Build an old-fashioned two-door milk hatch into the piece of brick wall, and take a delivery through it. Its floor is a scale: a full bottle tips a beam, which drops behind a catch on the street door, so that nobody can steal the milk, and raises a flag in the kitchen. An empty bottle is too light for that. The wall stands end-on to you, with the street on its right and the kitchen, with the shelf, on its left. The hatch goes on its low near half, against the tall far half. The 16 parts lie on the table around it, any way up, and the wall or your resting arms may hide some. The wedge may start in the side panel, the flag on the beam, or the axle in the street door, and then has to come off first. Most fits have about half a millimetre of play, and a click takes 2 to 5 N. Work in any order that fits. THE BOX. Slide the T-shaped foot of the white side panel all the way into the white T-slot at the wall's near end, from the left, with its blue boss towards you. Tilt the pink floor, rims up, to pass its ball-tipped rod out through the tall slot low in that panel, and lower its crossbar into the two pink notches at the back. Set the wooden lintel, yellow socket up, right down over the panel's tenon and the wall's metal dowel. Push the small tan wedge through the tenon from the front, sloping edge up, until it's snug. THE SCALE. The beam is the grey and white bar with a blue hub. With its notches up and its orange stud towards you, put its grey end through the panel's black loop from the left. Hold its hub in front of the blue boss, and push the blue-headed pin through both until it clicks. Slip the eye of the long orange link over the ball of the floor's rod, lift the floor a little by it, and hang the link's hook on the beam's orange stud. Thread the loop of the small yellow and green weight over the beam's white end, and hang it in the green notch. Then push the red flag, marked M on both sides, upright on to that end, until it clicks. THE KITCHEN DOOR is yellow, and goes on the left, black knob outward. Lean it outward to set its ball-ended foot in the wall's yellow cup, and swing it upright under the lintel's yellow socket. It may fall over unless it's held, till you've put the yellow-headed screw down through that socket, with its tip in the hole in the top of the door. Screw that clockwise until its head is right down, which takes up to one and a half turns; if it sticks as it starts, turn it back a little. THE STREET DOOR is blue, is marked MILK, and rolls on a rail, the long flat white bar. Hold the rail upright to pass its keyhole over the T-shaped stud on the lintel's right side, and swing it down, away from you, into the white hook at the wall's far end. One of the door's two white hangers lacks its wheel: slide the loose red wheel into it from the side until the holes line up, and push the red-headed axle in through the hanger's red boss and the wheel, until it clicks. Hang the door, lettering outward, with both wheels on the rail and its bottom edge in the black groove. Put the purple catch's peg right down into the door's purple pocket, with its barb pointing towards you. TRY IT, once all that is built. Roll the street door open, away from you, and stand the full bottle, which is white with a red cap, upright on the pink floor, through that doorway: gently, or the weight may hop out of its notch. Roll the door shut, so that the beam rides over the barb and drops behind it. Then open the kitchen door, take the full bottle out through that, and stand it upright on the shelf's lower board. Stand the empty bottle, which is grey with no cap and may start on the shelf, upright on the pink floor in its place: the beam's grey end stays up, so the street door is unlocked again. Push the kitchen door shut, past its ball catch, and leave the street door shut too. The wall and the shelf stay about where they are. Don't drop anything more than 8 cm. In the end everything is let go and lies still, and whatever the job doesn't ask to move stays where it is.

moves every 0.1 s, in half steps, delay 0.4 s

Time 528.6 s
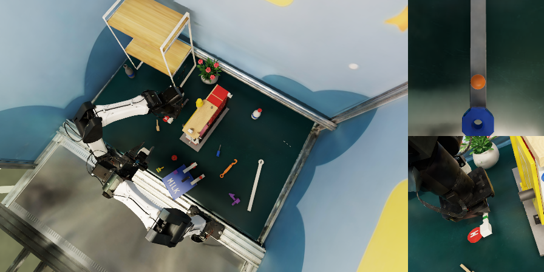C578 R440698283546530584574539445038 L464738332528595515586482453010

L456452419470470490491
L460454426467466490491
L467462440465460489491
L468470449461458491491
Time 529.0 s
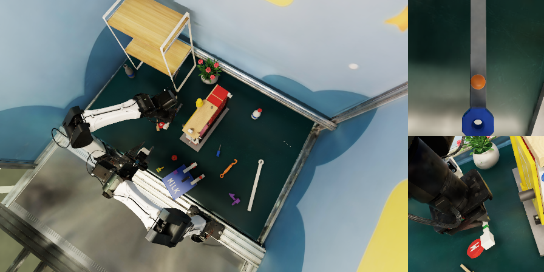C578 R440698283546530584574539445038 L458733323528595510591477465010

L475474457461458491491
L478474462460458490491
L478476469460456490491
L479474471459456491491
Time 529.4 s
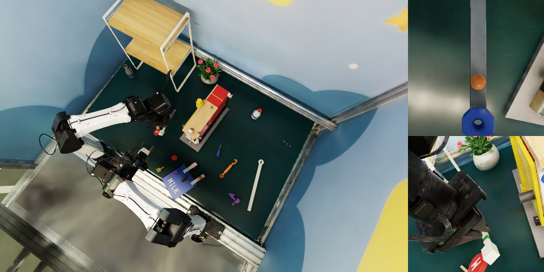C578 R441697283546529584574539445038 L453728314531595501594469484010

L482472471459458491491
L483472470459458491491
L482474469459458491491
L481474467459458491491
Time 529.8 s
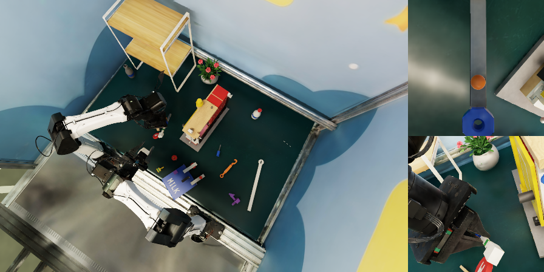C578 R441697283546529584574539445038 L451726310535593490594466510010

L482474469459458491491
L485472469458458489491
L485472472460460490491
L486472474464460488491
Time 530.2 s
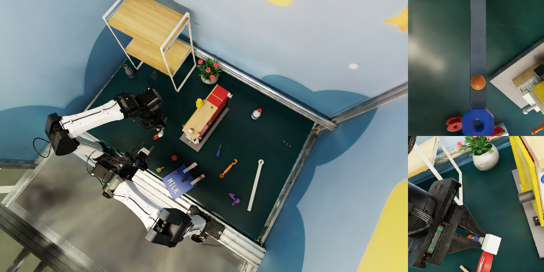C578 R441697283546529584574539445038 L450724308540590482589467533010

L491476478474472488491
L492478479476474489491
L491480482479476490491
L489482483480478491491
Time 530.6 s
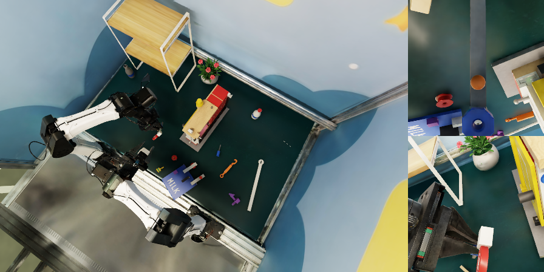C578 R441697283546529584574539445038 L447723305546585474579475556010

L493482485487486491491
L499482487492492491491
L500486488495496492491
L497488488497498492491
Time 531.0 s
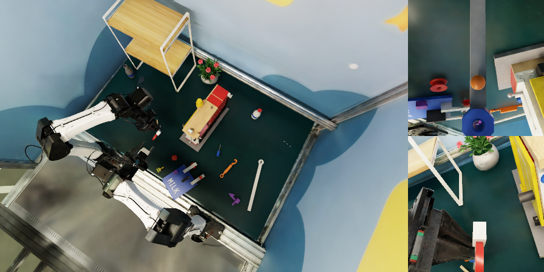C578 R441697283546529584574539445038 L445721303552581471568482571010

L497488488498500494491
L496488490
L501492494
L500498496
